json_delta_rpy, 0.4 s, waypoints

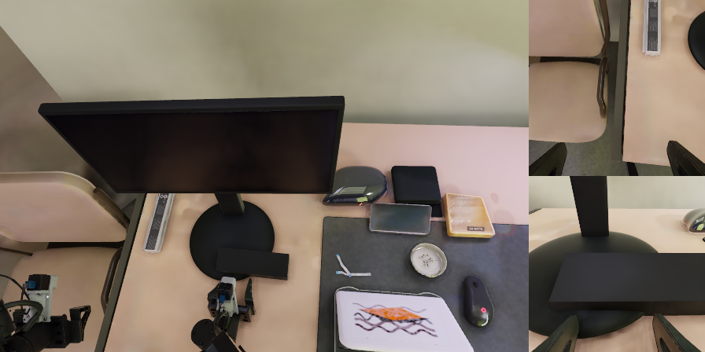R 372 -28 23, 97 -8 -23, -8 -100 2, 67. L 256 311 182, 60 4 -80, 6 -100 0, 90. Camera 142 -205 985, 49 11 -86, 7 -99 -9

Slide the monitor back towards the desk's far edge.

{"right": {"position": {"x": 8.1, "y": 0.4, "z": 3.6}, "rotation": {"roll": 0.8, "pitch": -0.1, "yaw": 1.3}}, "left": {"position": {"x": -0.1, "y": -0.1, "z": -0.1}, "rotation": {"roll": 0.0, "pitch": 0.0, "yaw": -0.1}, "grip": 0.97}}
